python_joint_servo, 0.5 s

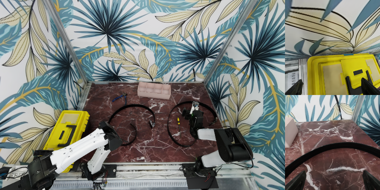R joints 4 87 21 44 18 2, 382 -328 88, 90 -24 -37, -23 -97 8, 93. L joints 128 53 62 -73 51 25, 5 517 265, 44 69 -57, 88 -21 43, 93. Camera -103 68 891, 61 -3 -79, -1 -100 2
right.servo_j([0.064, 1.514, 0.369, 0.773, 0.320, 0.041])
right.gripper.move(0.093)
left.servo_j([2.230, 0.918, 1.090, -1.282, 0.893, 0.434])
left.gripper.move(0.093)

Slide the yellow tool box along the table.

left.servo_j([2.472, 1.117, 0.962, -1.385, 1.053, 0.734])
